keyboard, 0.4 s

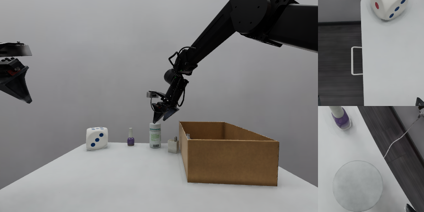R 6 73 552, -44 86 26, 50 -1 87, 75. L -342 -11 299, 7 71 70, 100 0 -9, 78. Camera 194, 0 3 100, 100 1 0

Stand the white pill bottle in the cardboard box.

R> a14 f29 w7
